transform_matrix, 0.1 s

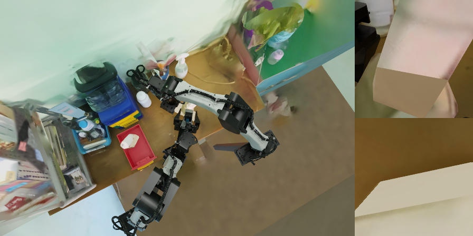R 377 -56 15, -4 4 -100, 50 -86 -5, 60. L 303 -100 40, 74 -59 -31, -62 -78 1, 71. Camera 189 23 928, 13 -7 -99, -48 -88 0
right matrix: 0.863 0.504 -0.041 0.377 0.506 -0.862 0.036 -0.056 -0.017 -0.052 -0.998 0.015; gripper: 0.060
left matrix: 0.249 -0.625 0.740 0.303 -0.191 -0.781 -0.595 -0.100 0.950 0.007 -0.314 0.040; gripper: 0.071

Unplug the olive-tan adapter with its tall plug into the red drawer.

right matrix: 0.856 0.515 -0.051 0.374 0.517 -0.855 0.037 -0.058 -0.024 -0.058 -0.998 0.012; gripper: 0.019
left matrix: 0.236 -0.651 0.721 0.311 -0.216 -0.759 -0.614 -0.103 0.948 -0.011 -0.319 0.026; gripper: 0.070
